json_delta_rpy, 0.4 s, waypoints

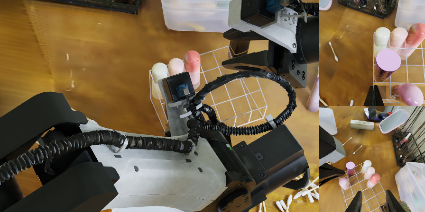R 456 -21 142, -1 88 -48, 96 15 26, 36. L 373 38 45, 68 49 -54, 58 -81 -1, 1. Camera -14 -44 765, 50 13 -86, 25 -97 0

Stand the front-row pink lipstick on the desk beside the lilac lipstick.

{"right": {"position": {"x": -46.3, "y": 15.4, "z": -24.7}, "rotation": {"roll": 1.8, "pitch": 9.1, "yaw": 9.5}, "grip": 0.39}, "left": {"position": {"x": -2.8, "y": -0.4, "z": -3.9}, "rotation": {"roll": 0.6, "pitch": 1.1, "yaw": -0.6}, "grip": 0.00}}
